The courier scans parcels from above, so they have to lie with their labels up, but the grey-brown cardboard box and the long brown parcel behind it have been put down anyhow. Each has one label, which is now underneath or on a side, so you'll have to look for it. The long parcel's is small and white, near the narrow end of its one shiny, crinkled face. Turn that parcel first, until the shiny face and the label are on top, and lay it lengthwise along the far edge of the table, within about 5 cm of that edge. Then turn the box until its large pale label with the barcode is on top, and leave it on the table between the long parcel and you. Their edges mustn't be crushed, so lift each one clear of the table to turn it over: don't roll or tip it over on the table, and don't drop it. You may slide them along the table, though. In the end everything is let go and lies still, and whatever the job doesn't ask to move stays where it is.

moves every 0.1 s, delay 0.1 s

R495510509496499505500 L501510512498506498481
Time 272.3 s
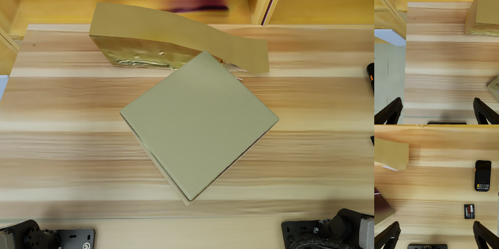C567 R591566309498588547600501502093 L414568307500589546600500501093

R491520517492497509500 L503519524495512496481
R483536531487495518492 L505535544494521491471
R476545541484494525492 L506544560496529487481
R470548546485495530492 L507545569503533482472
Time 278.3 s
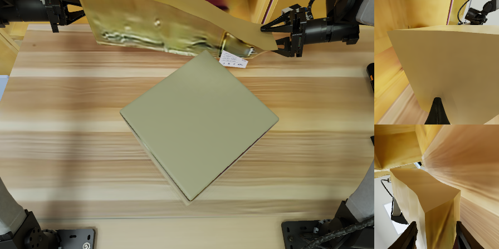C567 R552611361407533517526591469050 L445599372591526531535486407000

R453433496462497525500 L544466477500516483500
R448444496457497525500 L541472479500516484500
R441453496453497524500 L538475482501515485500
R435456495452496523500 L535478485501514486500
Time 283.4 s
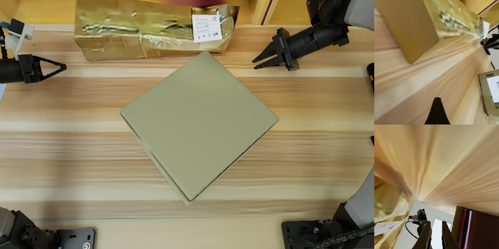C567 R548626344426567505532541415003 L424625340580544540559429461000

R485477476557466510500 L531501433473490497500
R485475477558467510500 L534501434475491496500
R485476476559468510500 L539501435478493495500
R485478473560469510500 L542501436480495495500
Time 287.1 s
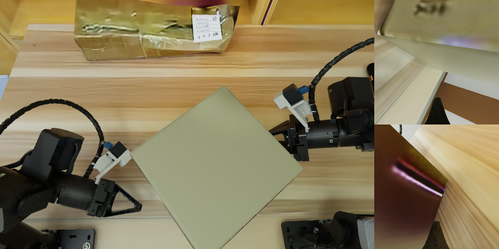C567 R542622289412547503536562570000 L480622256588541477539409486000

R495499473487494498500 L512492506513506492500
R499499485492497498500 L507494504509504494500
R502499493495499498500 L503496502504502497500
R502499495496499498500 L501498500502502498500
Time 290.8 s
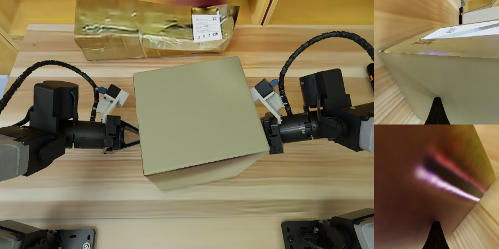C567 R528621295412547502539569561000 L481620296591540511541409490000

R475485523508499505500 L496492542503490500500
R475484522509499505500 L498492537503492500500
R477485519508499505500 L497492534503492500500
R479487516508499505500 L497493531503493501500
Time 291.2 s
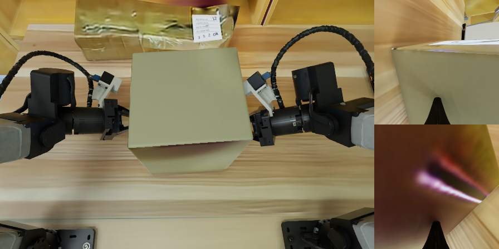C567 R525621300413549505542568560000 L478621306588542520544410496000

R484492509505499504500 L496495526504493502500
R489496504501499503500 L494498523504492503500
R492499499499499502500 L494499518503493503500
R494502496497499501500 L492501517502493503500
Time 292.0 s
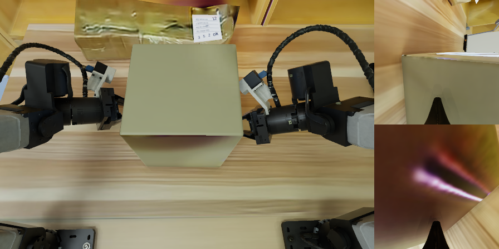C567 R525622299414550504543570557000 L474620313586544528547412496000

R515488492501498503500 L478495509
R506488494502497503500 L488499502
R499491496503497503500 L496501498
R498493499502498503500 L497501500
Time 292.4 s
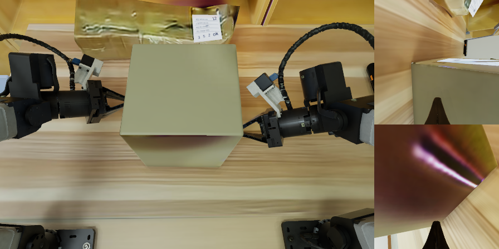C567 R530621297414551503544571556000 L470619316585544529547412497000

R497493500503498504500 L497500501
R497492501503499504500 L497500502
R498493502503499503500 L497499502
R498495502503499502500 L497499503
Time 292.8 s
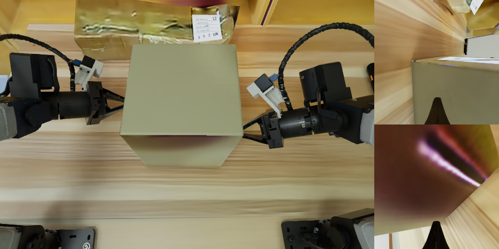C567 R530620296413549502542571557000 L470619315585545528547412497000

R499497502 L497500502
R499498502 L498500502
R500499502
hold
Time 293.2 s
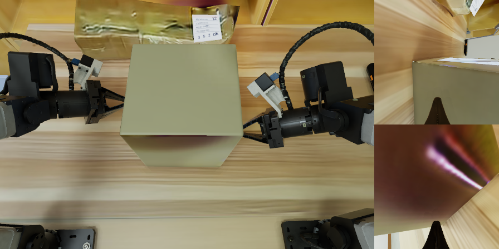C567 R529619297412548503540571558000 L469618316585545529547412498000

hold
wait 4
R505499502494505504519 L490495500503503499519
R510496504488510509519 L480490500506505498519
R518493507477517517532 L472486497510510497532
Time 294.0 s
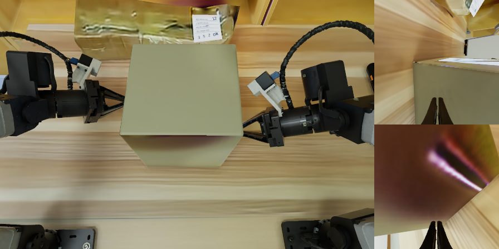C567 R530618298411545505540572556017 L466617317584544530547412495018

R523492506467521523519 L472487490511514496519
R522491504461521527529 L481493481512519497529
R519489505459519529520 L490497475512522499520
R513490505461514527529 L500500472514525501529
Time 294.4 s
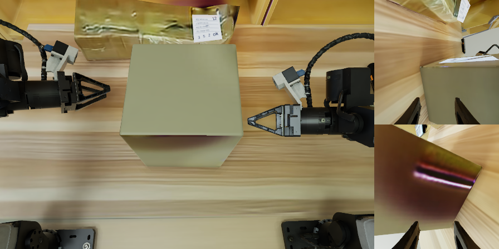C567 R538615302405527517530592523055 L456613318587540527547414477056

R509490506464510524519 L504500471516527502519
R502490506468506520529 L507500471519528502528
R499490505471503517519 L509499471521529501519
R493491501472500514510 L513497471523530498510
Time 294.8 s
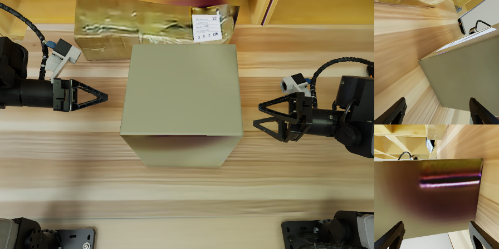C567 R540612304403512521510599491092 L455614314590541512541425448092

R490492499472498512500 L518495470523532495500
R483494495472496510500 L526492469519532491500
R477496492472495508500 L535489468514532487500
R475497492476495506500 L539488469504526484500
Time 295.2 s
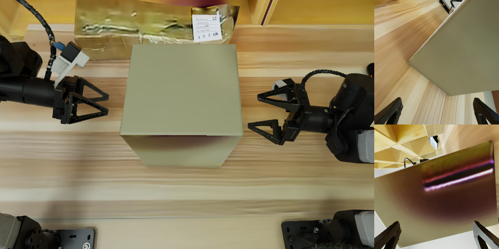C567 R536610304401505514500594466092 L460614309592538492518440422093

R477497494480497504500 L538486471496519484500
R487499498487500502500 L526487477492510487500
R495501501491503501500 L515487485492504491500
R500503503494505500500 L507489491493500494500
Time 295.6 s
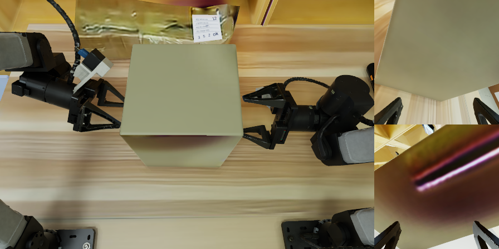C567 R530608302400503507499589454092 L468612304593529476498441419093

R500506503495505500500 L505492493492499496500
R500507502495504500500 L504494493492499497500
R501508502496504499500 L504494493491499497500
R501506501497503499500 L503496494492499498500
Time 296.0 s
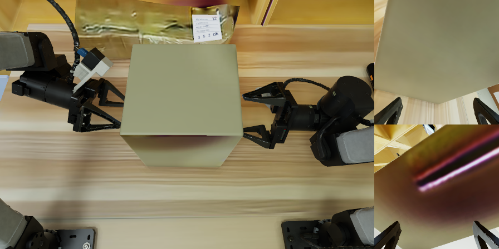C567 R530609302400502508498587452092 L469611303593527477497440420093

R500503501498503500500 L502498495494499498500
L502499496496500499500
L501500497
L501501497
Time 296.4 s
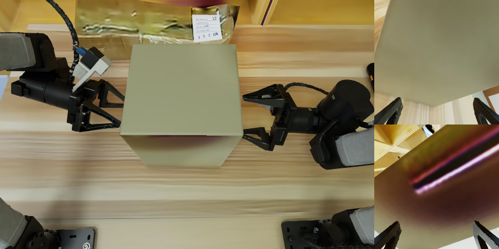C567 R530610302401503511497586450092 L469610303594524476497436423093

L501502498
L501502499
L500501499
hold
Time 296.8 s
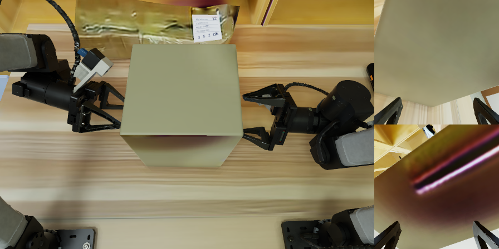C567 R530610302401503511497587450092 L470610302594524476496436424093

hold
hold
R494500500 L506501501502500500500
R488501499500501499500 L512501501503501500500
R485501500 L515501502
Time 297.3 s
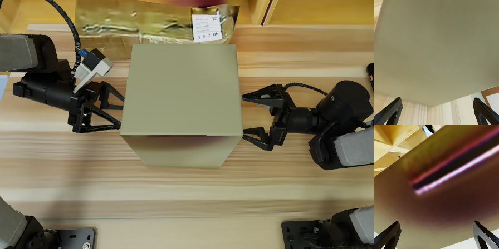C567 R528610302401503510497587450092 L471611301594524475496435424093

R486500502 L516498503503500500500
R489499503501502500500 L514494505503498498500
R491498502501501500500 L513491505503498497500
R492497501501499500500 L512487506504498495500
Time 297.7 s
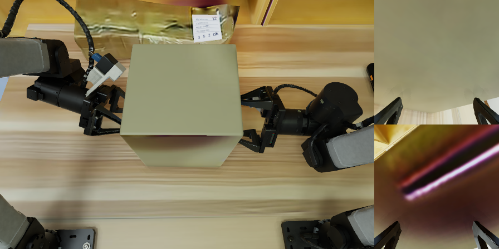C567 R524610301401503510498586450092 L475612301593523473494435424093

R493496499502498501500 L512485505504498494500
R491494497503497501500 L513480505504497492500
R489491496505495502500 L516475506505497489500
R490481496507495502500 L516464507504497488500
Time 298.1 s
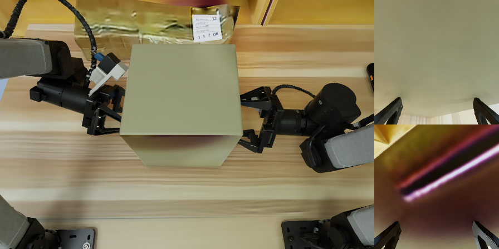C567 R523610301401503510498586450092 L476612301594523474495434425093

R490470496508495502500 L516454507504496487500
R490456499508495502500 L516439507504496487500
R490442501508493503500 L515425508505495487500
R489436504516492504500 L514416509512495486500
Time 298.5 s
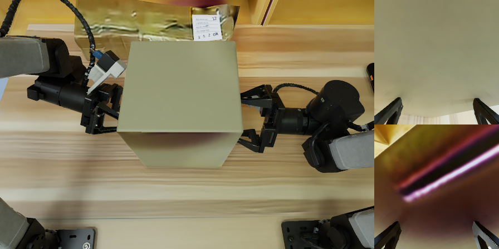C567 R523605301401504510498586449092 L476607301594523474495434425093

R489436504521490504500 L513416507517495485500
R489446503527490503500 L512425505524496483500
R489454503531490503500 L512433504529497482500
R489464503537492503500 L512443504536498481500
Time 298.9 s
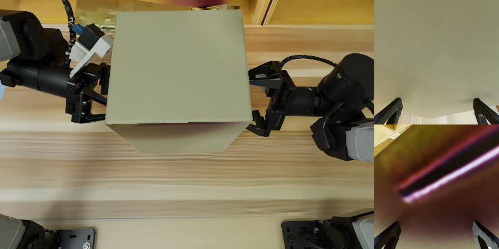C567 R522591304400501503499593464092 L475593303595526481497448415093

R488470503542493503500 L512450503541500481500
R487476503546495503500 L511457503545502480500
R486480505548496504500 L511461504548503480500
R486482506551498504500 L510463504551505481500
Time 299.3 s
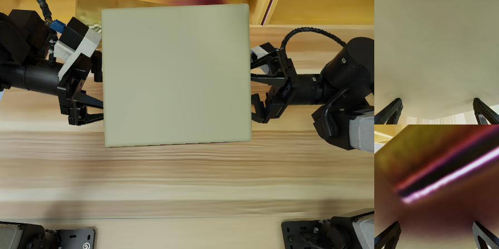C567 R521588306400500499500600495092 L474591304596527492498478402093

R485481506553499505500 L509462504553507481500
R485480506556501505500 L510461505556509482500
R484482506557502506500 L510464503557510483500
R484490504556501505500 L510473500556511485500
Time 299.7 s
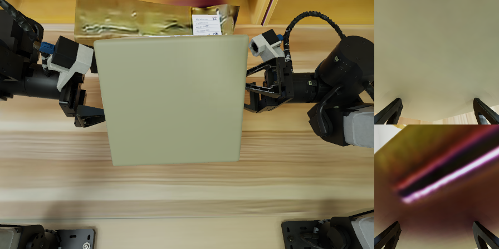C567 R520590307400500500500595532092 L473593307596526502498515401093

R484497503556501505500 L510480499556512487500
R485508502553501504500 L511493498553513488500
R485517500551502503500 L512502496550513490500
R486523500547502502500 L513509495546513491500
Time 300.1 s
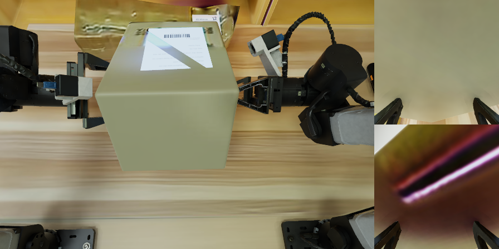C567 R518598308400501500500577564092 L472601309597524510496550413093

R486525502545502501500 L514513496543512492500
R486522503536502500500 L515511497534512493500
R486518504529502500500 L515507497527511494500
R488511506522502501500 L513501501522509495500
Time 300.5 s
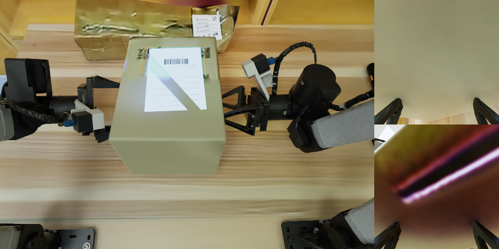C567 R518612307400504501503561579092 L471615310596524514494566425093

R491508507518502502500 L511499502519508496500
R494505507514502502500 L508498504516505497500
R496504508511503502500 L504499507513503498500
R498499508508503501500 L501498508511500499500
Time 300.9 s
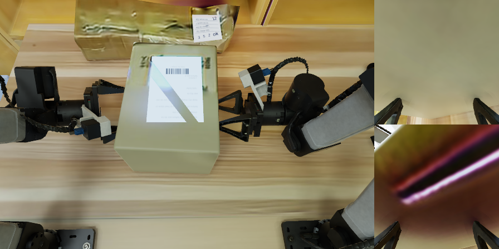C567 R517619308400505502504554584092 L471620311596524516493572431093

R500496508505504501500 L498496511509498500500
R500494508504504501500 L498494510507498501500
R501494508504504501500 L498494511507498501500
R506494507504503501500 L492494511507498501500
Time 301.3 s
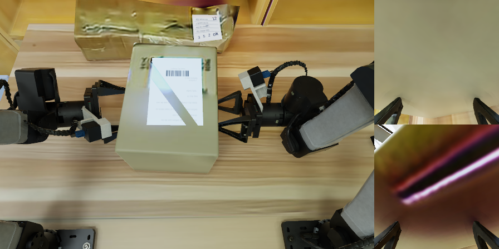C567 R518619308400504503505553585092 L470621312596524517494574433093

R512494506504503501500 L486494512507498501500
R520490505503503501500 L479489512506498501500
R526486502 L473483511505499501500
R532480509505505501500 L466477514507494500500
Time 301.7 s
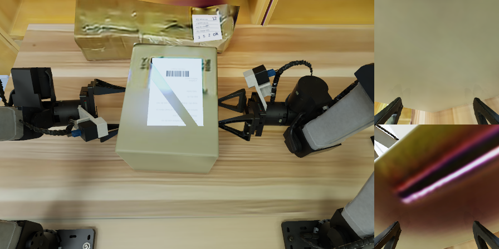C567 R522618310400504508508552585092 L465620314595525519494575434093

R535475516508508501500 L461474515508490500500
R538476520508511500500 L457472514509487500500
R539478520508512500500 L456469516511486501500
R539477518508513500500 L455468515512485502500
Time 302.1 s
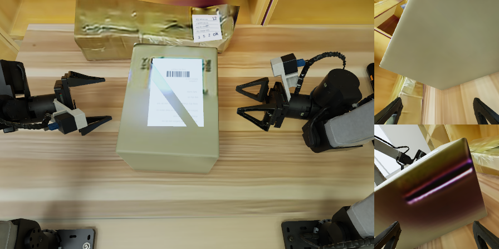C567 R534610317402502521519544588092 L453615318591524532502577437093

R540478517508513499500 L454466515512485502500
R527484510506508499500 L468472512510489502500
R514489503504503499500 L483479509508495501500
R503496498 L494484507506498501500
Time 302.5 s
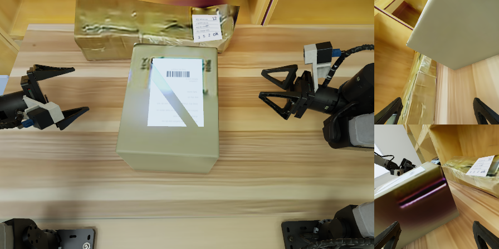C567 R545606322406500533531538587092 L442610320586523546509581442093

R500497498 L496486507506499501500
R501497498 L496486507506499501500
R501497498 L496486507506499501500
R501496499 L497487506505500501500
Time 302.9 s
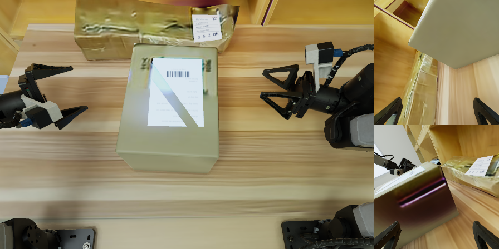C567 R544606321405501532530538587092 L442610321586523546509582443093

R500497499 L498490505504500501500
R500498500 L498494503
L499498500
hold
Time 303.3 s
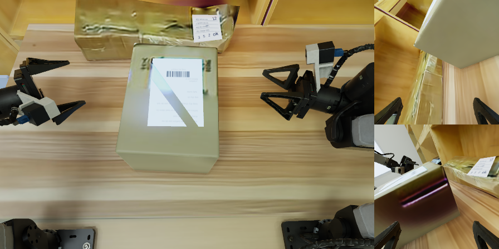C567 R544605321405501531529538588092 L441607322586522547508584446093

hold
hold
hold
hold
hold
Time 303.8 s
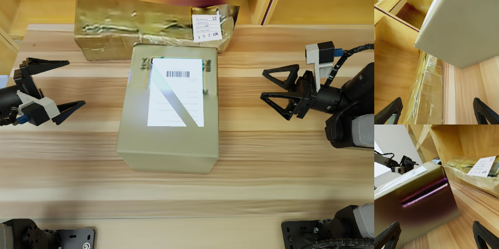C567 R544605321405501531529538588092 L441607322586522547508583446093

hold
hold
hold
hold
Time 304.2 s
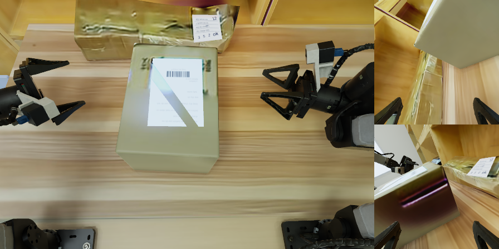C567 R544605321405501531529537588092 L441607322586522547508584446093

hold
hold
hold
hold
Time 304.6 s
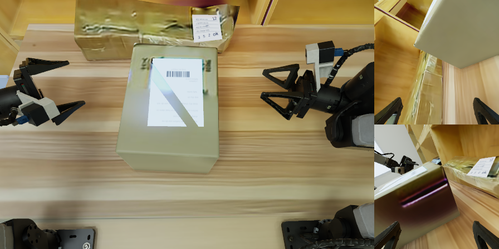C567 R544605321405501531529537588092 L441607322586522547508584446093

done
